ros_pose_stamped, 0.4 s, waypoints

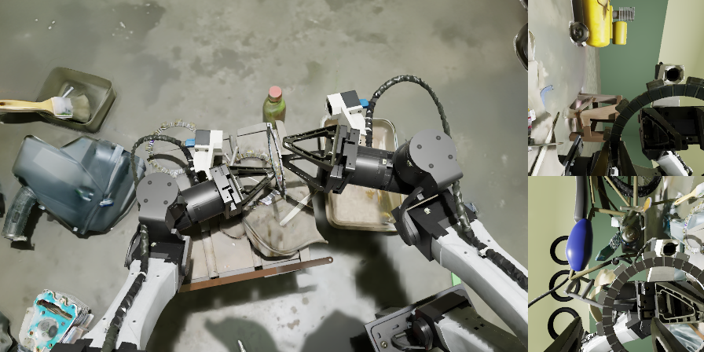R 333 -103 526, 54 84 -1, -6 3 -100, 61. L 338 -73 435, 5 -100 -7, 2 -7 100, 8. Camera 160 10 1094, 26 -11 -96, -37 -93 1
right_pose: {position: {x: 0.3326, y: -0.1035, z: 0.5256}, orientation: {x: -0.672, y: 0.225, z: -0.176, w: 0.683}}
right_gripper: {position: 0.0614}
left_pose: {position: {x: 0.3380, y: -0.0726, z: 0.4347}, orientation: {x: 0.732, y: 0.024, z: 0.014, w: 0.681}}
left_gripper: {position: 0.0084}

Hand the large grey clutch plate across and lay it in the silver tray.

right_pose: {position: {x: 0.3399, y: -0.0956, z: 0.5369}, orientation: {x: -0.668, y: 0.214, z: -0.191, w: 0.686}}
right_gripper: {position: 0.0609}
left_pose: {position: {x: 0.3369, y: -0.0739, z: 0.4379}, orientation: {x: 0.729, y: 0.019, z: 0.017, w: 0.684}}
left_gripper: {position: 0.0000}
